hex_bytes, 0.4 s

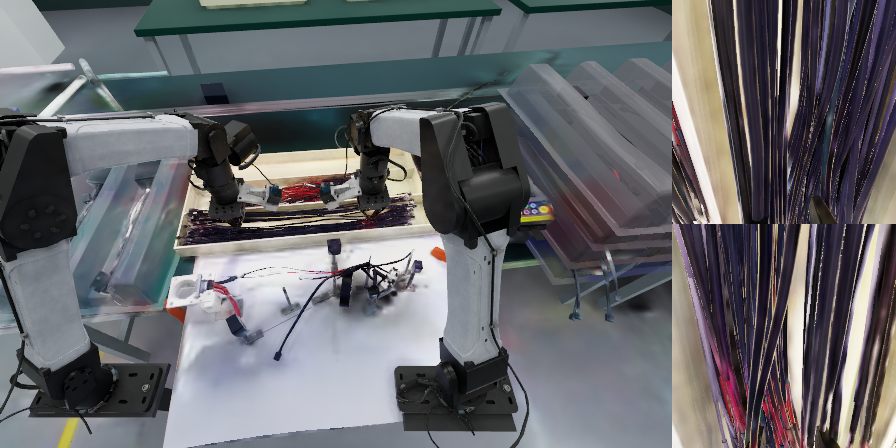R 78 557 442, 2 100 -1, -11 1 99, 29. L -238 553 414, -3 100 0, 11 0 -99, 23. Camera 607, 0 81 59, 100 0 0

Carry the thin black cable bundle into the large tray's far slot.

7FC8127AF7F47FF808B9D7F77F27C48067FE7F7C9F
